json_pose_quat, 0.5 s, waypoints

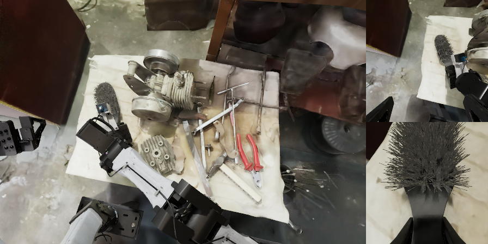R 284 293 15, 48 37 -80, 53 -84 -8, 38. L 195 395 298, 55 13 -83, 25 -97 1, 95. Camera 146 17 751, 28 6 -96, 21 -98 0
{"right": {"position": [0.284, 0.293, 0.015], "rotation": [0.122, -0.914, -0.251, -0.293], "gripper": 0.038}, "left": {"position": [0.195, 0.395, 0.298], "rotation": [0.031, -0.948, -0.124, -0.292], "gripper": 0.095}}

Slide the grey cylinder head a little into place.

{"right": {"position": [0.284, 0.295, 0.021], "rotation": [0.126, -0.914, -0.250, -0.295], "gripper": 0.060}}
